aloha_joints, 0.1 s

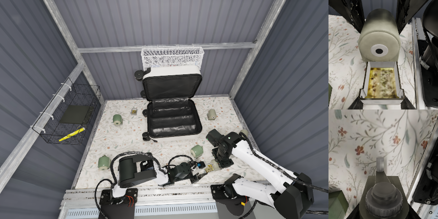R joints 29 64 49 -80 7 106, 127 -259 106, -1 -15 -99, -97 -23 4, 48. L joints -79 114 41 53 -1 -1, 102 -170 63, 21 -92 -33, -97 -23 1, 46. Camera -124 49 873, 65 -1 -76, -4 -100 -2
[-1.370, 1.984, 0.715, 0.932, -0.019, -0.025, 0.49, 0.512, 1.112, 0.849, -1.400, 0.130, 1.851, 0.52]

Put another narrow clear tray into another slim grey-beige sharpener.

[-1.370, 1.993, 0.762, 0.897, -0.017, -0.027, 0.38, 0.520, 1.079, 0.842, -1.407, 0.110, 1.856, 0.40]
